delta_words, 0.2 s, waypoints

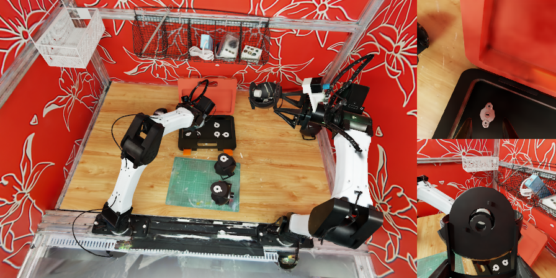R 233 504 450, -89 11 43, 44 -1 90, 59. L -72 851 636, -23 80 56, 93 0 38, 29. Camera 897, 2 84 54, 100 -2 0

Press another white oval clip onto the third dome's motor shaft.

R left 1 up 50 near 10 ccw 1 tipleft 6 close 12 L left 3 up 14 away 7 tipaway 3 tipleft 1 close 1
